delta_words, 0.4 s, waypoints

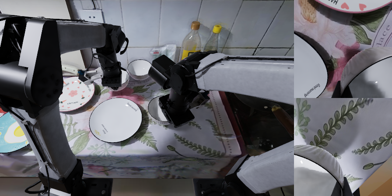R 79 468 289, -5 99 11, 42 12 -90, 5. L -130 472 448, -2 99 12, -7 -12 99, 5. Camera 544, -1 77 64, 100 1 0

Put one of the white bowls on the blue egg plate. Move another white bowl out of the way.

R left 4 up 9 away 5 tipaway 2 tipleft 2 close 5 L right 1 up 12 away 8 tipaway 3 tipright 1 close 5
